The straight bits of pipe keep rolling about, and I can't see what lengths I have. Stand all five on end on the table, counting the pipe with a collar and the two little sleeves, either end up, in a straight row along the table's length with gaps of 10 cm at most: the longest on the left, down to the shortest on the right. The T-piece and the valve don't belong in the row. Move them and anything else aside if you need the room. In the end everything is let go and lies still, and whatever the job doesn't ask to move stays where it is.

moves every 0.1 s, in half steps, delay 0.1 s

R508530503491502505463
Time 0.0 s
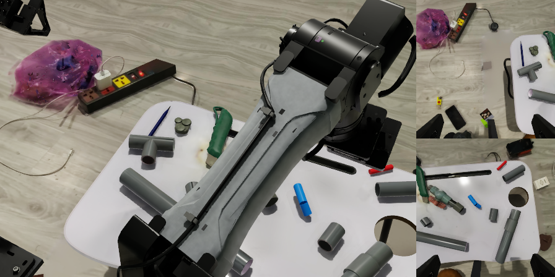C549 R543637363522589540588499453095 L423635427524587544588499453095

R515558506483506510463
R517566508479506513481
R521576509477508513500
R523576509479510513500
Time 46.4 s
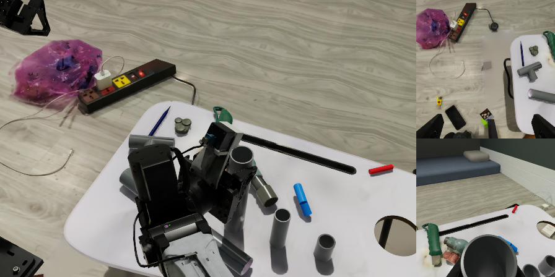C549 R515666377566524572574500433040 L423635427524587544588499453095

R500514502
R498514502
R500510502
R500504502
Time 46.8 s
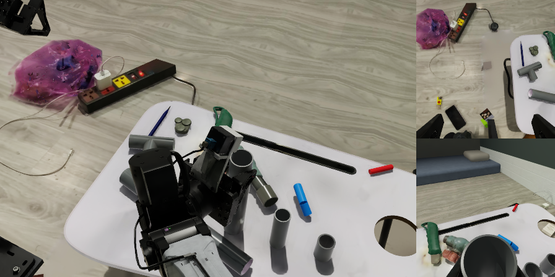C549 R514667377566524572574500433040 L423635427524587544588499453095

hold
R500504500
R500504500
R500504500
R500504500
R500504500
R500504500
R500504500
R500504500
hold
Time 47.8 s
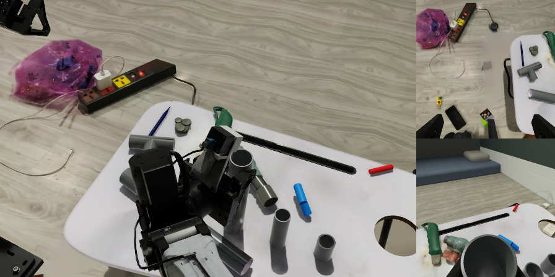C549 R514668377566523572574500432040 L423635427524587544588499453095

hold
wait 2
R500500500500498500527
R500498500500498500527
R500498500500498500525
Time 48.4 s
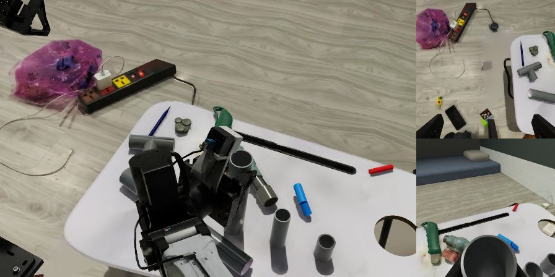C549 R514668377566524572574500433053 L423635427524587544588499453095

hold
R505474507496498502500
R512450515495496505500
R518416532485488512500
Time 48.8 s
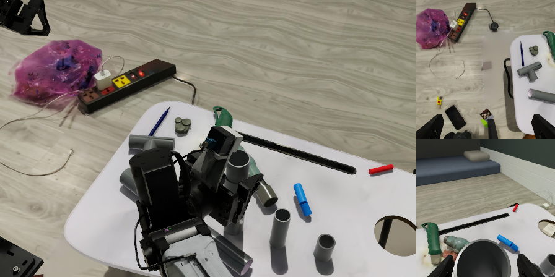C549 R515666377566524572574500432067 L423635427524587544588499453095

R520398546478478517500
R513420553466468520500
R501458554456460522500
R484504550446454521489
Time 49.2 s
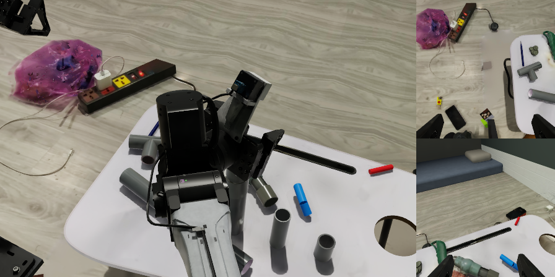C549 R522646384561530573575506434067 L423635427524587544588499453095

R475522545444452523489
R468530538447452525494
R466526534451454526500
R461532529453456524500
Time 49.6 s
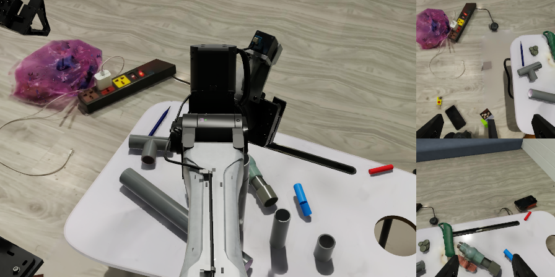C549 R522646393545553572585500447056 L423635427524587544588499453095

R459538525453456524500
R456546520452458522500
R456548516452460520500
R451554510452460518500
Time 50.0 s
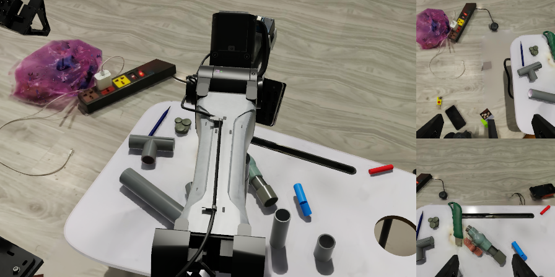C549 R519651399527571565593498463056 L423635427524587544588499453095

R450556504452462518500
R447562499452462516500
R447566495453464514500
R442572489453464512500
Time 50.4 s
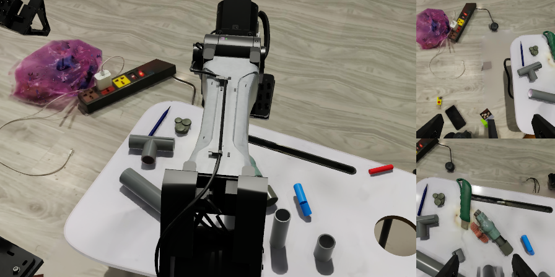C549 R514660402513586550598497479056 L423635427524587544588499453095

R436576484453464510500
R448552484465472508500
R451552480467474508500
R451554476467476506500
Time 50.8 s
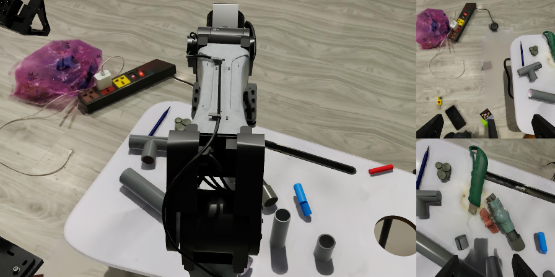C549 R507671402505594533600497494056 L423635427524587544588499453095

R453550480470478506500
R450562474468478506500
R454558469470480506500
R455560465470480504500
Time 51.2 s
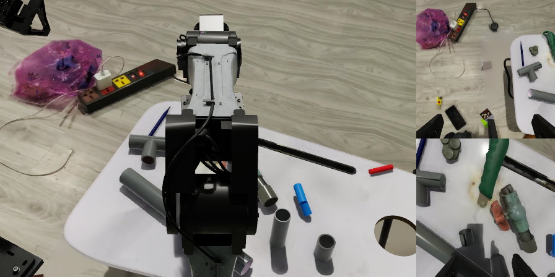C549 R501679401503598522600496504056 L423635427524587544588499453095

R459558463470482504500
R469554462472486503500
R477546463476490503500
R481540462478492503500
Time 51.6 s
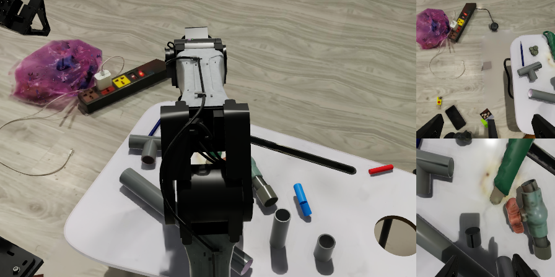C549 R497686399502599514599496512056 L423635427524587544588499453095

R482534466480492504500
R482532472482492504500
R485530474482494504500
R483530474482494504500
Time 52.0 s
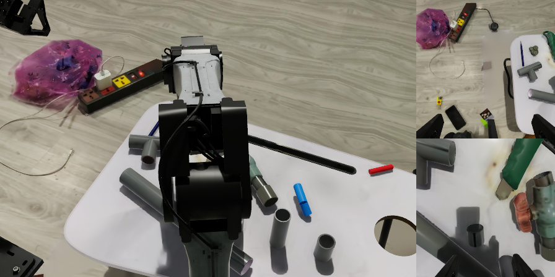C549 R496690397502600509599497515056 L423635427524587544588499453095

R482530472482494504500
R485526474484494504500
R487522475484496504500
R489516479486496504500
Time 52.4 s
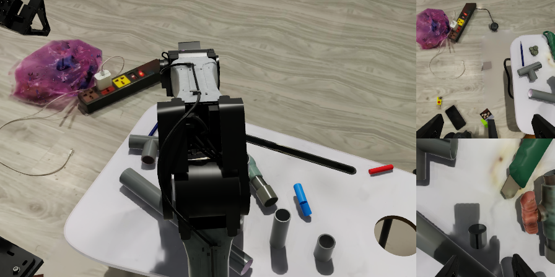C549 R495692396502600507599497517056 L423635427524587544588499453095

R489514479488498503500
R489512479488498503500
R489512479488498503500
R491512479488498503500
R491510479488498503500
R491512479488498503500
R491512479488498503500
R491512479488498503500
R491510479488498503500
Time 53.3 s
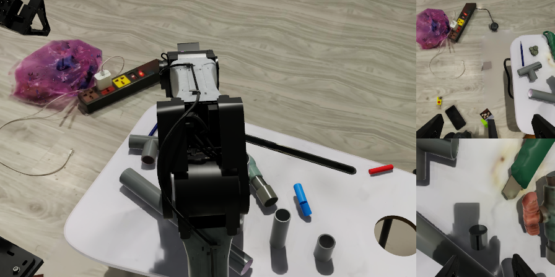C549 R494693396502600506598497517056 L423635427524587544588499453095

R491510479486498504500
R491510479488498503500
R491532479488498503500
R490548481488496503500
R488560483490496503500
R489552491493496505500
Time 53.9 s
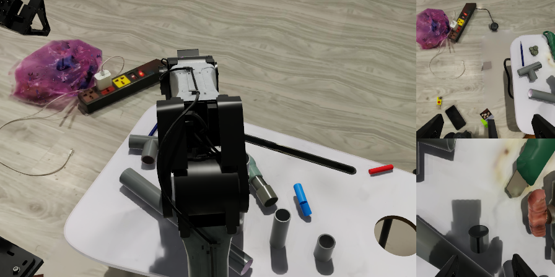C549 R494697394502600504598497518056 L423635427524587544588499453095

R489540495497496504500
R490532499497498504500
R489530495497498504500
R489530493495498505500
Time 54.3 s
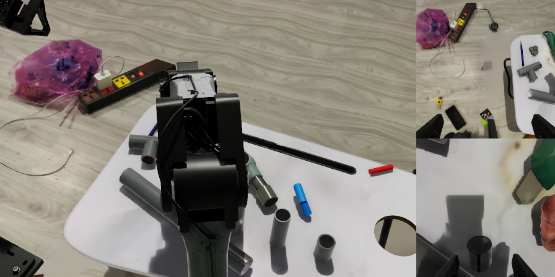C549 R494703394502600504598497519056 L423635427524587544588499453095

R489528489495498505500
R489526491495498505500
R491526489493498505500
R491522489493498505500
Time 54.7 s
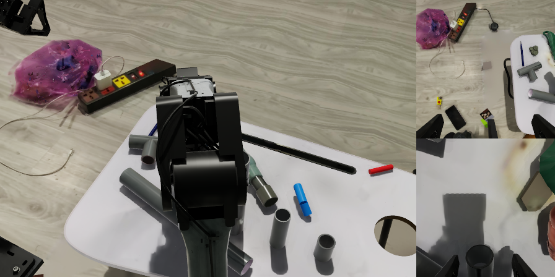C549 R494706395502600504598497519056 L423635427524587544588499453095

R491518489493498505500
R490512487492498503500
R490510487492498503500
R492510485492498503500
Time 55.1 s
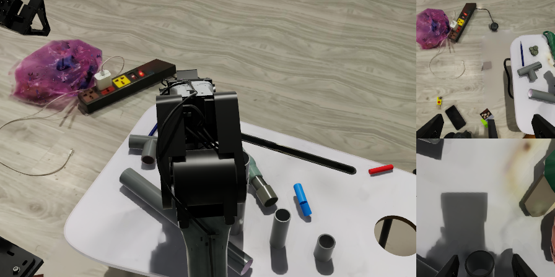C549 R493707395502600505598497519056 L423635427524587544588499453095

R492510487492498503500
R494510485492498503500
R494510485490498503500
R494510485490498503500
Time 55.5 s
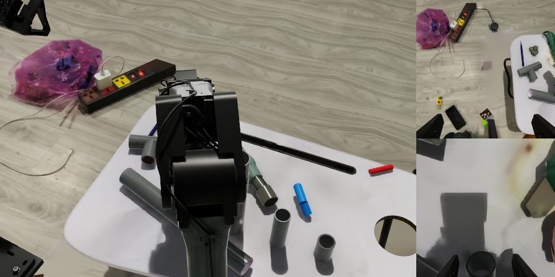C549 R493707395502600505598497520056 L423635427524587544588499453095

R494508485490498503500
R494508485492500503500
R494506485492500503500
R494506485492500503500
R494506485492500503500
R494506485492500503500
R492510481492500503500
R491512477492500503500
R491510479492500503500
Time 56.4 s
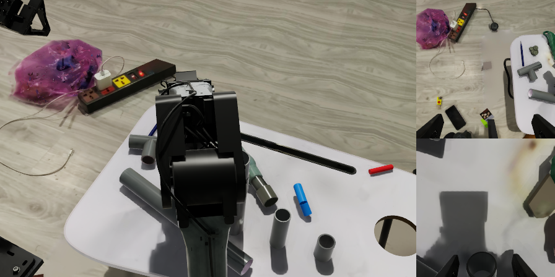C549 R493708394502600504598498520056 L423635427524587544588499453095

R493504489
R495500495
R496500497
R495500495
R496500497
R496500497
R495500495
R496500497
R496500497
R495500495
R496500497
R496500497
R496500497498500502460
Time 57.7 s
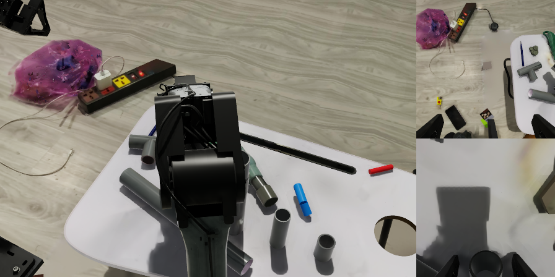C549 R493709393501600502598498520056 L423635427524587544588499453095

R496500497498500502460
R496500497498500502463
R495500495498500502474
R496500497498500502474
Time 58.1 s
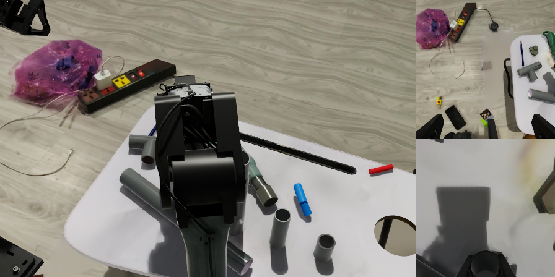C549 R492709393501600502598498520027 L423635427524587544588499453095

R498500496498500502474
R512478513504502503490
R526456527511504505490
R553428550523506507490
R577404569533510508490
R585402566539510505490
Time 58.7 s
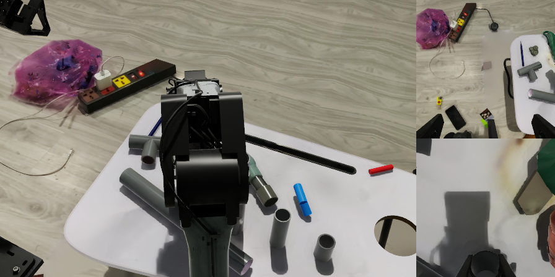C549 R497706396499600506598500517027 L423635427524587544588499453095

R580412557539506505490
R572426545537504503490
R547444538529500502490
R553448534531502502490
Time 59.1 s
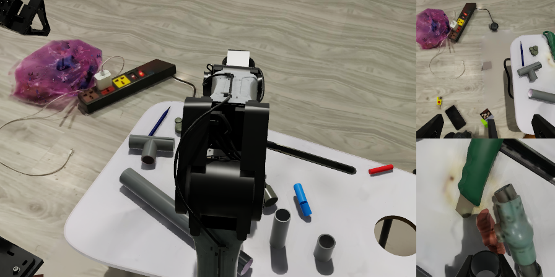C549 R511697402498598520600500510027 L423635427524587544588499453095

R564448530534504502490
R580444528541506503490
R565452522534504502490
R560460515534502500490
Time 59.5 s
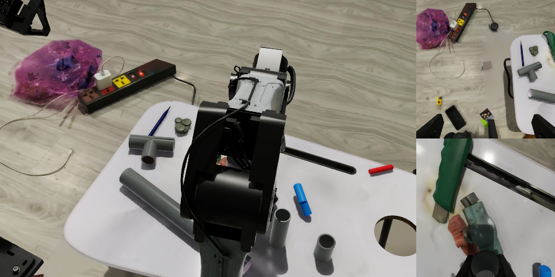C549 R522693404498595531600500505027 L423635427524587544588499453095

R562464508538502499490
R574464499542504499490
R588460493546508496490
R584458494550506494490
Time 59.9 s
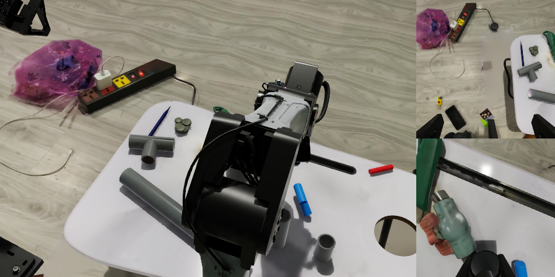C549 R532693401499591542600502499027 L423635427524587544588499453095

R579460488550504494490
R555460501539500493490
R550460498541498491490
R551462490543498491490
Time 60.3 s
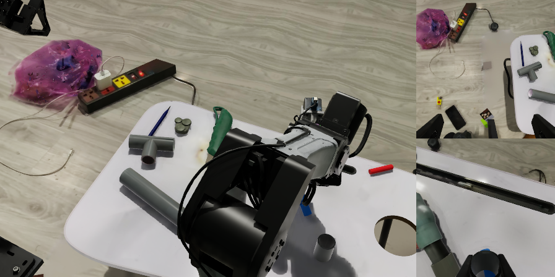C549 R544693395502583555600502492027 L423635427524587544588499453095

R561468468545502490490
R554464481539502489490
R546460482541498487490
R545458476543498487490
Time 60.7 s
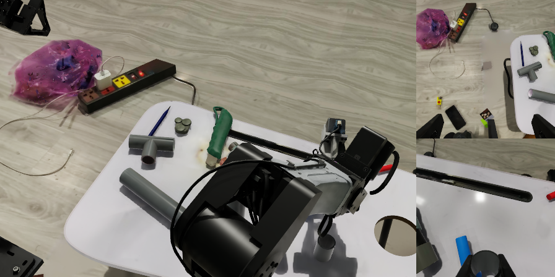C549 R551695388505576565599504487027 L423635427524587544588499453095

R553464457545502486490
R543462472536500485490
R537462473538496483490
R536462467540496481490
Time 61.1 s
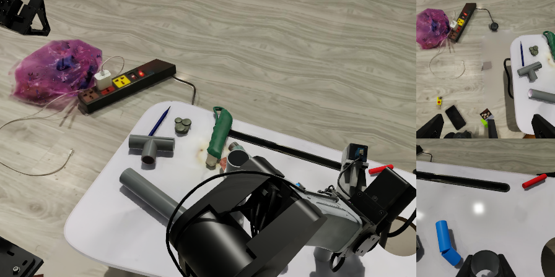C549 R558696379510566574598505483027 L423635427524587544588499453095

R544470446542500481490
R534468464534498482490
R530466468536496479490
R528474466536494479490
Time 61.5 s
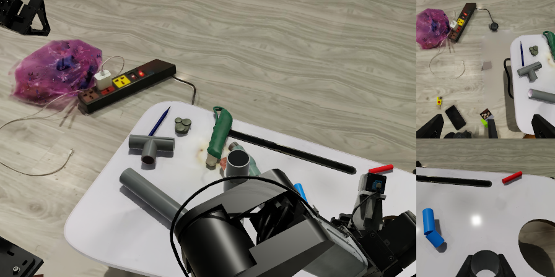C549 R563696370516555582597505478027 L423635427524587544588499453095

R527488454532496484490
R523490459528496484490
R514478480524492483490
R510480487520492483490
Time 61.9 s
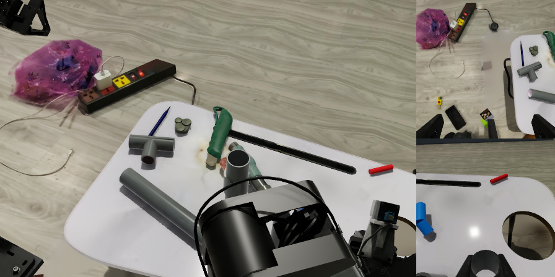C549 R567698362520544587597505476027 L423635427524587544588499453095

R509486489518492486490
R508494485515494488490
R506496485513494490490
R505492489513494488490
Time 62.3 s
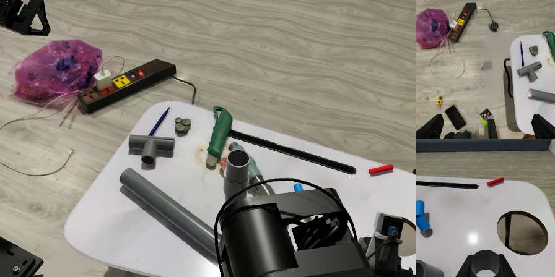C549 R569698359520538590597504477027 L423635427524587544588499453095

R505494489511494491490
R505496489511496491490
R504496487511496491490
R503492492509496491490
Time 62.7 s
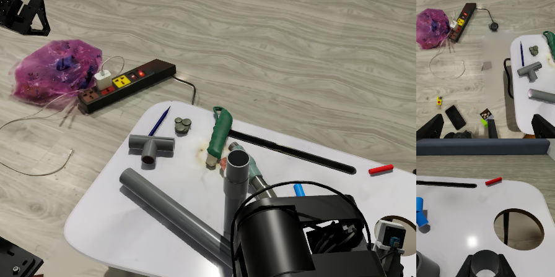C549 R569700357521535591597503477027 L423635427524587544588499453095

R501490496507496491490
R502486500505496491490
R500488500505496493490
R500490500505496495490
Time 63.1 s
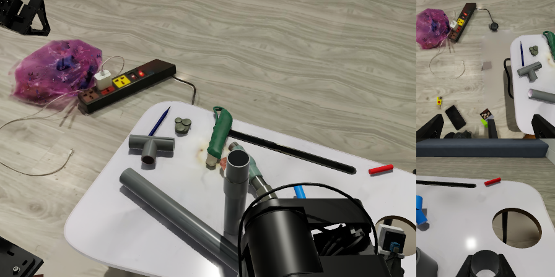C549 R570700356521534592597502477027 L423635427524587544588499453095

R500490500505496495490
R502490500505496495490
R502490500505498495490
R502490500503498496490
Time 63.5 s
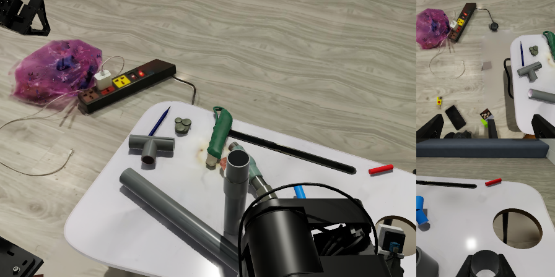C549 R569700356520533592597502478027 L423635427524587544588499453095

R502490500503498496490
R502492500
R502492500
R502490500
R502490500
R502504500
R502514500
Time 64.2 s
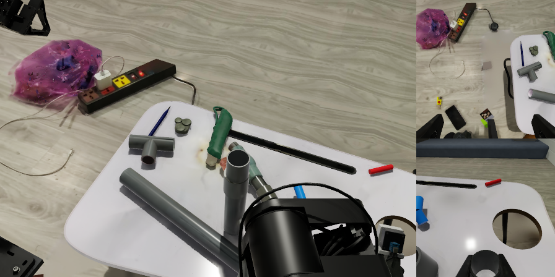C549 R570700356521533592597501478027 L423635427524587544588499453095

R502520500
R500510500503498496490
R504502500505498493490
R504502500505498491490
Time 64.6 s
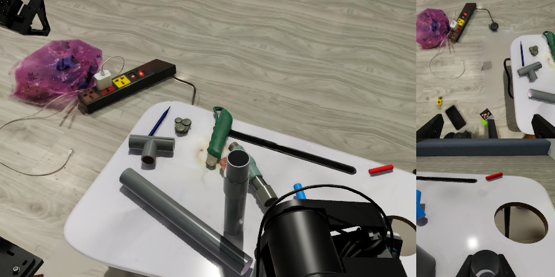C549 R569704356520534592597503478027 L423635427524587544588499453095

R504508500505498493490
R502504500503498496490
R504504500
R502510498
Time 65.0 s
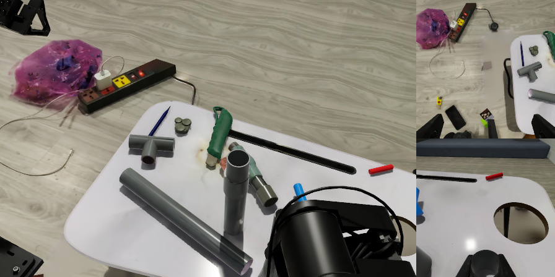C549 R569705356520532593598501479027 L423635427524587544588499453095

R502510498
R501510496
R501510496
R501510496
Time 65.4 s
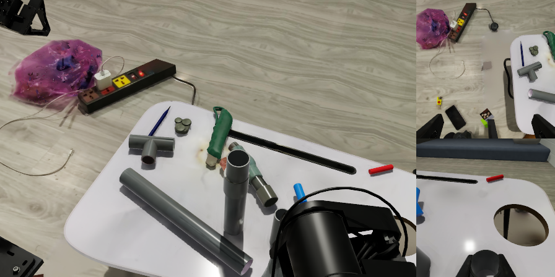C549 R570705357520531593598499480027 L423635427524587544588499453095

R501510496
R501510494
R501510494
R501510494
R501510494
R501510496
R501510496
R501510494
R501510494
R501502494498502502530
R501496496498502502530
R501496496498502502524
R503492496
